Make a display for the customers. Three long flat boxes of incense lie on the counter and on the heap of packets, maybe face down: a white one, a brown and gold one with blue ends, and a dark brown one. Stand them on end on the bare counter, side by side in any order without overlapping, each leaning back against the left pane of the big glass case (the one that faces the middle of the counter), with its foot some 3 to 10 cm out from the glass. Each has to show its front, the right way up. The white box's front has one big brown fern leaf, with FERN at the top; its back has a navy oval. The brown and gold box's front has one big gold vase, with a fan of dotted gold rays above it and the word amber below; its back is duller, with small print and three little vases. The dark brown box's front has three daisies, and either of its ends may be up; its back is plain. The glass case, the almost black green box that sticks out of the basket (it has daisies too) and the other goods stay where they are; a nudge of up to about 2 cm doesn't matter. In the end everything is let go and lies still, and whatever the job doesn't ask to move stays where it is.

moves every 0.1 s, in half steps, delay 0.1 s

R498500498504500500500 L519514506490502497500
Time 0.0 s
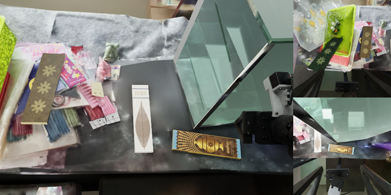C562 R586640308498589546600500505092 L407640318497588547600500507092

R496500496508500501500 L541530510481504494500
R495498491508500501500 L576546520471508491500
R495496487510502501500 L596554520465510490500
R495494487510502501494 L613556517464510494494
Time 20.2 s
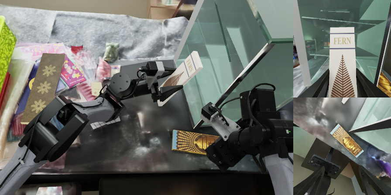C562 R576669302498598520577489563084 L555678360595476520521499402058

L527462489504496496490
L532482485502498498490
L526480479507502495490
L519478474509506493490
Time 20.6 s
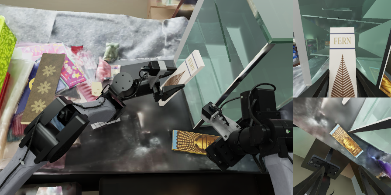C562 R576669302498598520577489563084 L556678360595477523523498403058

L517482476509506491490
L514486477511504491490
L514488477511504491490
L512492479509504491490
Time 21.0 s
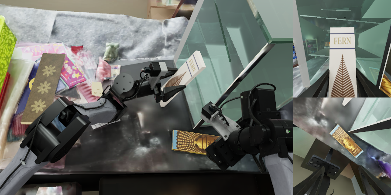C562 R576669302498598520577489563084 L557678360595476522523499403058

L514492479509504493490
L514492481507504495490
L514492481507504495490
L514492483506504497490
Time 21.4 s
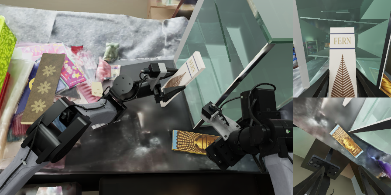C562 R576669302498598521577488563084 L557678359594474522523501403058

L516496484502504500490
L518498484498506504490
L516498484498506504490
L516498484498506504490
L516498484498506504490
L516498484498506504490
L516498484498506504490
L516498484498506502490
L516496484
L516496484
L516496484
L516496484
L516496484
L516496484
L516498485
L514496485
L513496487
L509496489
L509496491
L509496491
L509496491
L509496491
L509496491
L509496491
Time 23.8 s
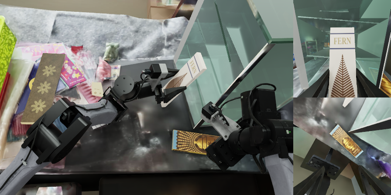C562 R576669302498598521577488563084 L557678359594475521522501403058

L507496493
L502496496
L502496496
L502496496
L502496496
L500496496
L500496496
L500496496
L500496496
L502496496
L500496496
L500496498
L500496498500502500525
